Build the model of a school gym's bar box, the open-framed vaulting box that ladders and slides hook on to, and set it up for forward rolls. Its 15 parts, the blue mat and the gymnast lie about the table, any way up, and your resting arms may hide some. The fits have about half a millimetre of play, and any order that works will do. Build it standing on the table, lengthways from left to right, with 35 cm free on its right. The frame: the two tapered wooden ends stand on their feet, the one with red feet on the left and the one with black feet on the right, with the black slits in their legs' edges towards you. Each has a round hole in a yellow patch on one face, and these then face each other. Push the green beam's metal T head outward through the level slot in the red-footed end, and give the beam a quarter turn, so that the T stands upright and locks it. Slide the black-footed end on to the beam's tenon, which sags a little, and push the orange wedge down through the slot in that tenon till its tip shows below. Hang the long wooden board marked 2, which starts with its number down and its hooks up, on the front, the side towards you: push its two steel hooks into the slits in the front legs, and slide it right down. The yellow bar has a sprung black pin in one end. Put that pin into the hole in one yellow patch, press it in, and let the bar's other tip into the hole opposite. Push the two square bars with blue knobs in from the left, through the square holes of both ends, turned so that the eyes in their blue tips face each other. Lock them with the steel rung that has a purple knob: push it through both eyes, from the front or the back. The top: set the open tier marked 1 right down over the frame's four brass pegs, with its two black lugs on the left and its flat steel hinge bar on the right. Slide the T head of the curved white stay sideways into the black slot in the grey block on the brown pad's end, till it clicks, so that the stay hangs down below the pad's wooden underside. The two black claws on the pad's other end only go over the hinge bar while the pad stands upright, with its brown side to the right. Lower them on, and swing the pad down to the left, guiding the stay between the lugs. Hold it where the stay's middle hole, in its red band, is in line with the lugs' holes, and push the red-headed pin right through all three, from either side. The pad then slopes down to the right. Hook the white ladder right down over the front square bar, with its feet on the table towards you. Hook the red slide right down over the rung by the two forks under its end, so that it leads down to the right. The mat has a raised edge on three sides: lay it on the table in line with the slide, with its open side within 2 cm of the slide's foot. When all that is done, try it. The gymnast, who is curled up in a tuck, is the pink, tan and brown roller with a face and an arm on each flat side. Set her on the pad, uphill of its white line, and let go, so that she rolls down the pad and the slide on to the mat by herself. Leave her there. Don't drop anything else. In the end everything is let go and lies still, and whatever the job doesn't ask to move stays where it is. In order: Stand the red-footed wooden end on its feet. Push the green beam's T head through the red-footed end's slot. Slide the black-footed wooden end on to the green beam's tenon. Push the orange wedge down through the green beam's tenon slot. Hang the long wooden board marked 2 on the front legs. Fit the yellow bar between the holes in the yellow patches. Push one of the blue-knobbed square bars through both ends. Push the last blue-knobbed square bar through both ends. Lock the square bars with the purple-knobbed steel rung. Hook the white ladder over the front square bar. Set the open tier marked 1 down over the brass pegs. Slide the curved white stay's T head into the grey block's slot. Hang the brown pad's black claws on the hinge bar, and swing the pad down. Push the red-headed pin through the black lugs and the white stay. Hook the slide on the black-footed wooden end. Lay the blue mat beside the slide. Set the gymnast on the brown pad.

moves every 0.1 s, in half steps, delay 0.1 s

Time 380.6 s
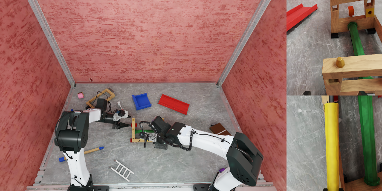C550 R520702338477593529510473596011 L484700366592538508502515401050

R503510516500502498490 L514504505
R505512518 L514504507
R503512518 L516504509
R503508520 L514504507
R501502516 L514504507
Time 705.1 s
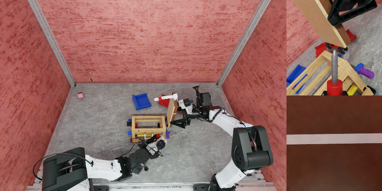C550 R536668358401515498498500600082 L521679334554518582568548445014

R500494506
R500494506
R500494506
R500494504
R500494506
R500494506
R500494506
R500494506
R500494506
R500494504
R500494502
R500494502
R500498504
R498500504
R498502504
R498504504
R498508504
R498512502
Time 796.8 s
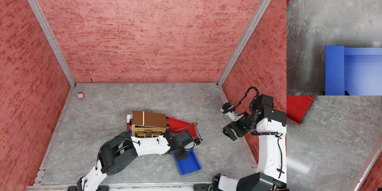C550 R611667341500594535582480553093 L561713325549586514527500404016

L498504504
L502496504
L500496504
L500496504
R500500500500500500460 L500496504500500500520
R500500500500500500460 L500498504500500500520
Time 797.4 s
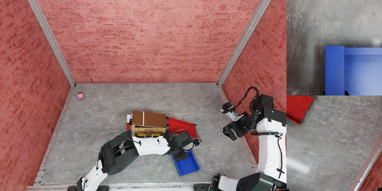C550 R611667341500594535582480553084 L560715325548587513527500404017

R500500500500500500473 L500498504500500500517
R500500500500500500493 L496500500
L494502498
L492504498
L488498497
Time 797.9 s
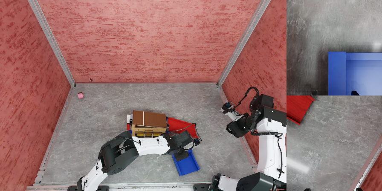C550 R611667341500594535582480553048 L561714325550585514528500404034

L484492495
L476478493
L470464490
L465444486
L461432482
L461428476498500506500
L461432472498500508500
L464436470497500510500
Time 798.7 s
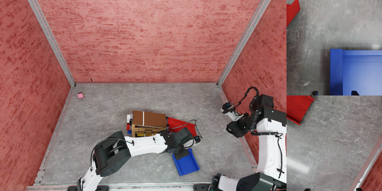C550 R611667341500594535582480553048 L559703325552584515528500404034

L463436472497500510500
R490502503498494500500 L467424488498496508500
R480502505496488498500 L468410504500492504500
R466504506494480498500 L464406528502488500500
R454506507494474496500 L458412542504484500500
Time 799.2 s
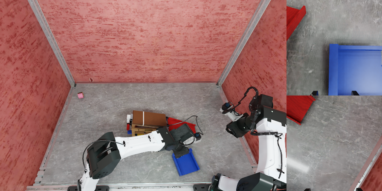C550 R609667341500594534581480555048 L557692323552584515529499404034

R452508507494472496500 L451424553502482500500
R452508505494470496500 L447430559502480500500
R450510503492470496500 L445432559504480500500
R446510499490468495500 L445430559504480498500
R462510500492476496500 L458442540504486500500
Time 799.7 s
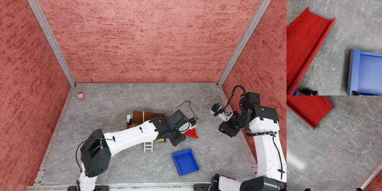C550 R600667342496595531569480570048 L551680336553582522540499408034

R464512496492476496500 L456446542504484500500
R460512496492476496500 L449448545504482500500
R448514493490470495500 L441444559504478500500
R462512494492476496500 L447448547506482500500
R464514492490476495500 L447448547506482498500
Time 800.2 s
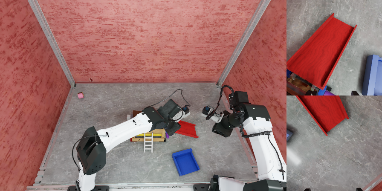C550 R592668341493596528556480580048 L545674345553580528549499413034

R462518490490474493500 L443452547506482500500
R451520487488468493500 L437452557506478498500
R465518488490476495500 L447458545504482500500
R467520486490478493500 L443460545504482500500
R465522484490476493500 L443460547506482500500
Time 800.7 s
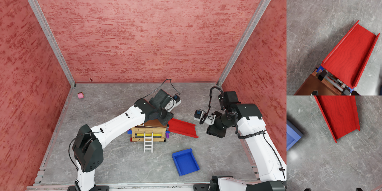C550 R584669340491597524541481589048 L536669359551578537560499420034

R455524482488468493500 L435462557506478500500
R469520484490476493500 L444466543504482500500
R469524484490476493500 L443466545506480500500
R467528482488474491500 L441470545506480500500
R457532478488470491500 L433470556506478498500
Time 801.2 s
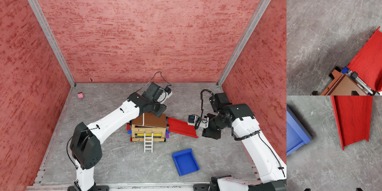C550 R577671337491597520527483595048 L528667369548577543568499427034

R469526484490476493500 L443470547506480500500
R471530482490476491500 L443472547508480498500
R469532484490474491500 L445476547508480498500
R461538480491470489500 L437484555506478500500
R471532488492478492500 L443486545506482500500
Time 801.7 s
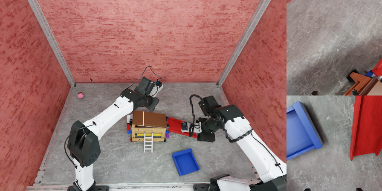C550 R570676333492599513508488599048 L517666379543575551577499436034

R473534488494478492500 L441494545504482502500
R471540488494474492500 L441500545504482502500
R463548482491470489500 L433508552502478502500
R473538486492476492500 L444510541502482502500
R475538489494478492500 L442520541500482504500
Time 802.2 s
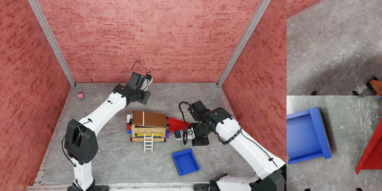C550 R564682329494600507491492599048 L505665390537572558584499446034

R477540487494478492500 L442530541498482506500
R471550480493474490500 L429540546498478506500
R479540485492480492500 L440540537496482506500
R485534489494484494500 L438542535496482506500
R488528491496486494500 L436542535496482506500
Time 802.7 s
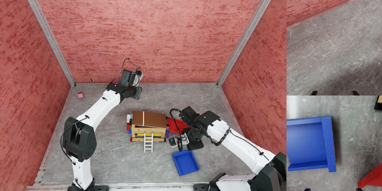C550 R559689326497600503478496598048 L494666398531571563590499456034

R489530487496486494500 L426546540496478506500
R491526487494488494500 L438544531494482506500
R494518494496492494500 L436546529494482506500
R496512496496494496500 L434546526496482506500
R498512496496496496500 L422550532496480506500
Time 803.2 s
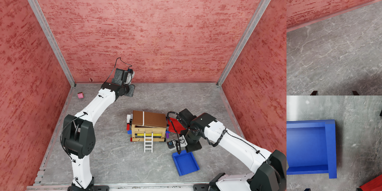C550 R558691325498600503473497596048 L483670405525571566594499466034

R498510496496496496500 L435546524494482506500
R498510496496496496500 L433546524494482506500
R500510494496496496500 L433546520494482506500
R498510494496496496500 L421550524496480504500
R498510494496496496500 L433546516494482506500
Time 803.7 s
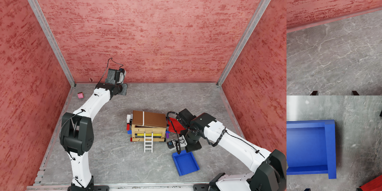C550 R558692325499600503473497596048 L470674411518570569597499476034

R498510494496496496500 L431548514494482506500
R500510494496496496500 L431548514494482504500
R500510494496496496500 L421552516496480504500
R500508496 L431548512494482504500
R500508496 L429548510494482504500
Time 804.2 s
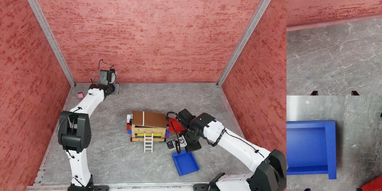C550 R557692325499600502473497596048 L456679415510570571599499487034

R500508496 L429546508494482504500
R500508496 L417550509494480504500
R500506496 L430546504494482504500
R500506496 L428550502492482504500
R500506494 L428550498494482504500
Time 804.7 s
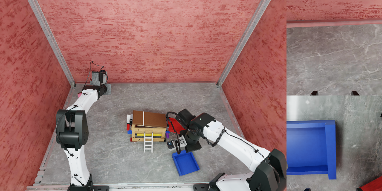C550 R557692325499600502472497596048 L442684418502570571600498498034

R500506494 L418550499494480504500
R500508494 L430546496494484504500
R500506496 L428546496494482504500
R500506496 L428546494494482504500
R500506496 L416550493494480504500
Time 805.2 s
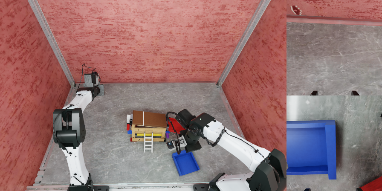C550 R557692325499600502472497596048 L429688419496570572600498508034

R500506496 L430546490492482504500
R500506496 L427546486492482504500
R500506496 L427542486492482504500
R500504496 L415544483494480504500
R502502496 L429544484492482504500
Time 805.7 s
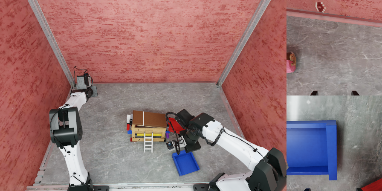C550 R557693325500600502472498596048 L415691419488569571598498518034

R502502496 L435542482492482502500
R502502496 L447538483492484502500
L451536483494486502500
L449536481494486504500
L455536482492488504500
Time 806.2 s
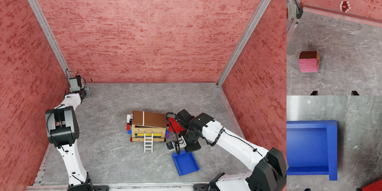C550 R557693325500600501471499596048 L403694417482569570596498527034

L469534484492490502500
L475532487492492502500
L477530487492492502500
L477532485492492502500
L475532485492492502500
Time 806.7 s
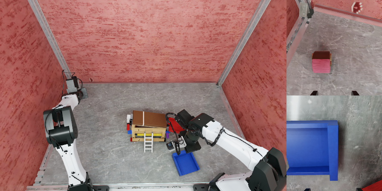C550 R557693325500600501471499596048 L399695416479568570595498530034

L475532485490492501500
L475534485490492501500
L481534485490494501500
L487528487492494502500
L491524487492496502500
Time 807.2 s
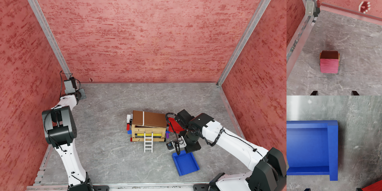C550 R557693325500600501471499596048 L395696416477568569594498533034

L493526490492496502500
L495526488492496502500
L493526488492496502500
L495526488490496501500
L495528488490496501500
L493526488490496501500
L495528488490496501500
L495528488490496501500
L495526488490496501500
L495528488490496501500
L495528488490496501500
L495526488490496501500
L495528488490496501500
L493528488490496501500
L493526488490496501500
L495528488490496501500
L495528488490496501500
L495528488490496501500
L493528488490496501500
L495526488490496501500
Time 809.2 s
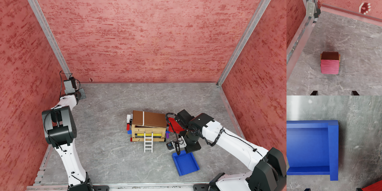C550 R557693325500600501471499596048 L395696416477568570594498533034

L495524488492496502500
L495522488492496502500
L497520488492498502500
L497520488492498502500
L497520488492498502500
R500526502 L497520488492498502500
R502554502 L497520488492498502500
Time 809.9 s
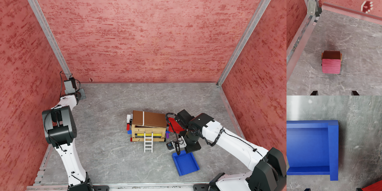C550 R558693324501600501471499596048 L394696416476568569594498534034

R500574506 L497520488492498502500
R493572516504502502500 L499520490492498500500
R487556523506502504500 L499518490494498500500
R487550525506502504500 L500514492
R487544523506502504500 L500510494
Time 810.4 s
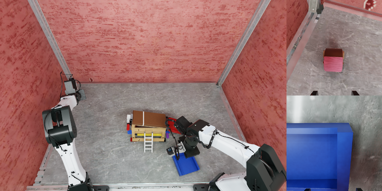C550 R559705322502600498471502596048 L394698415475569568594499535034

R491536520504502504500 L500506496
R491532518 L500504498
R491528516 L502506498
R493530514 L500504498
R495524512 L500504498
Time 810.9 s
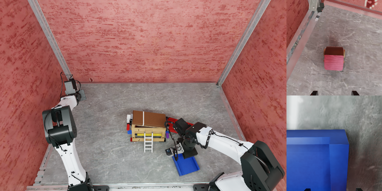C550 R558710323501600500471500596048 L394698415475570567594500535034

R495522512 L502504498
R495522510 L502504498
R495526510 L500504498
R496526508 L500504498
R495520510 L502504498
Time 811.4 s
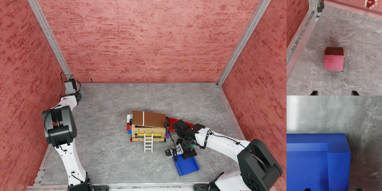C550 R558713324501600500471500596048 L394698415475570567594500535034

R495514510 L502504498
R497510510 L502504498
R498510508 L502504498
R498510506 L502504498
R498510506 L500504498
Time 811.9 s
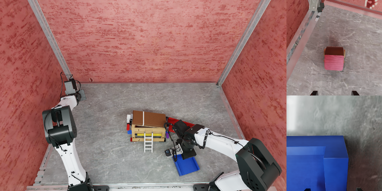C550 R558714324500600501471499596048 L394698414475570567594500535034

R498510506 L502504498
R500510506 L502504498
R500510506
R500510506
R498510506
R498510504
R498508504
R498506504
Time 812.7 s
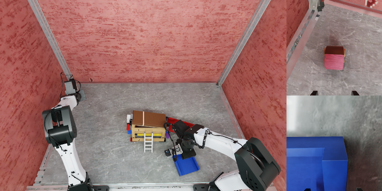C550 R558715324501600501471500596048 L394699414475570567594500535034

R498506504
R498506504
R498506504
R498504502
hold
hold
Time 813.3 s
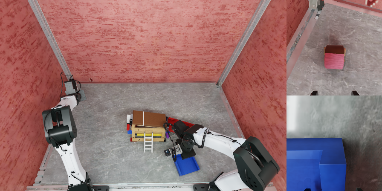C550 R558715325501600501471500596048 L394699414475570567594500535034

hold
R500500500500500500460
R500500500500500500460
R500500500500500500472
R500500500500500500485
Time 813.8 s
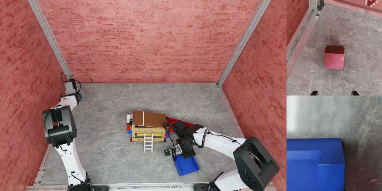C550 R558715325501600501471499596016 L394699414475570567594500535034

R500500500500500500485
R500500500500500500485
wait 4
R500492500
R500484500
R500464502
R500444504502502502490
R501412514506508504490
R503388522512514509490
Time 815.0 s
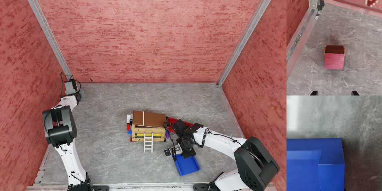C550 R558713325501600500471500596016 L394699414475570567594500535034

R512368529517526511490
R523360527519534513490
R535362520517542513490
R543366516517548513490
R547380513513550513490
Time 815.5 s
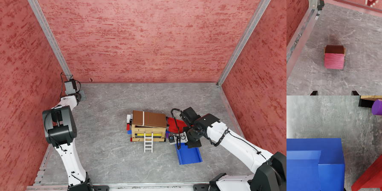C550 R560691332494599513488487598016 L394699414475570567594500535034

R549392511513552513490
R549410513511554513490
R547420517511554513490
R545434522509556511490
R543442528507556510490
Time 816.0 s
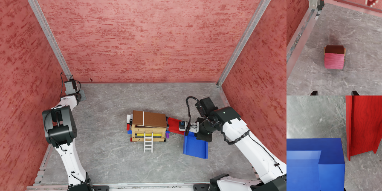C550 R569677335495598518518483597016 L394699414475570567594500535034

R542458536505556510490
R544472542504556508490
R545488549502556508490
R545494553502556508490
R549502557502556506490
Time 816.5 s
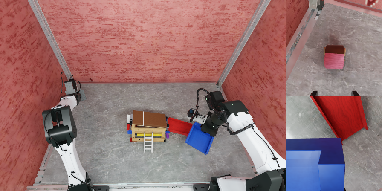C550 R579674341498598518550486585016 L394699414475570567594500535034

R549506561504556506490
R553514563504554504490
R555520565506554504490
R537506554510540503490
R539508550508538502490
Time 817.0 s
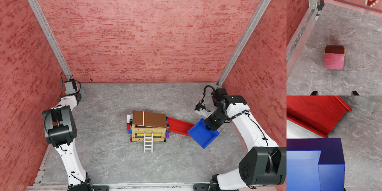C550 R591682348502600507578494562016 L394699414475570567594500535034

R545514551508540502490
R542510544506536502490
R546520545506538502490
R548524545506538500490
R542516540506534500490
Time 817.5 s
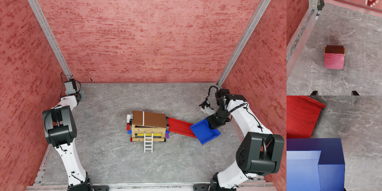C550 R599690353502600502590497544016 L394699414475570567594500535034

R550526539506538500490
R550524537506538500490
R548520533506536500490
R547520529506534500490
R539512526506528498490
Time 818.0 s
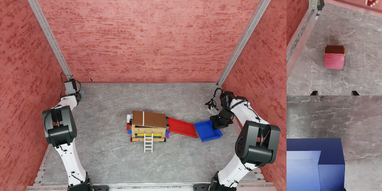C550 R608700356501600498597499523016 L394699414475570567594500535034

R533506526506524498490
R529504524506520498490
R525500523506518498490
R521492523508514498490
R519488523508512498490
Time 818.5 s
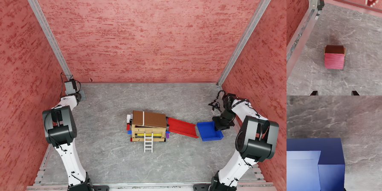C550 R613705357501600495599500510016 L394699414475570567594500535034

R519488521510512499490
R521490521508512498490
R521492519508514498490
R517494519506512498490
R513488519508508498490
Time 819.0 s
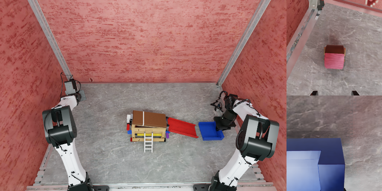C550 R616707357500600495600500505016 L394699414475570567594500535034

R509484519508506498490
R509482519508504498490
R507482516508504498490
R507482516508504498490
R507482516508504498490
R507482516508504498490
R507482516506504498490
R507482516506504498490
R505482516506502498490
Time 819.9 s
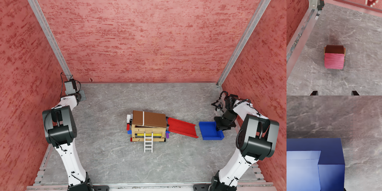C550 R616707358501600496600499503016 L394699414475570567594500535034

R503486512
R503486510
R503486510
R503488510
R503486510
R503488510
R503486510
R503486510
R503486510
R503486510
R503486510
R504488508
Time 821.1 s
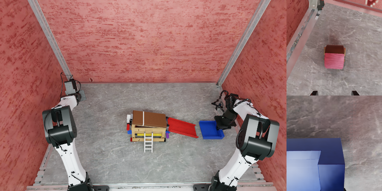C550 R617706359501600497600499502016 L394699414475570567594500535034

R502492502
R500496498
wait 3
R496502500
R494508502
R492512502
R490516503
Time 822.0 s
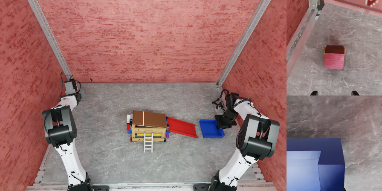C550 R617706360501600498600499501016 L394699414475570567594500535034

R488520503
R488524501
R484528501500496500490
R482532501
R482532501
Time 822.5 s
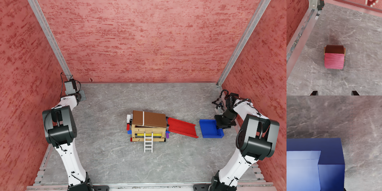C550 R617706360502600499600498500016 L394699414475570567594500535034

R482532503
R482532501
R482532503
R482530501
R482530499
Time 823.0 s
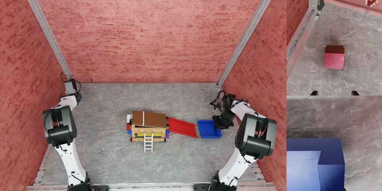C550 R615709361502600499600498501016 L394699414475570567594500535034

R482532497
R482532497
R482532499
R480530499
R484526499
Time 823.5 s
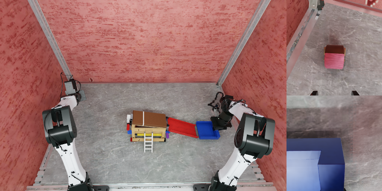C550 R613712360502600499600498501016 L394699414475570567594500535034

R486522497
R490520497
R490518495
R490518495
R488518495
R488518493
R488518493
R490518493
R490518495
R490518495
R490518495
R490518495
R490518495
R490516495
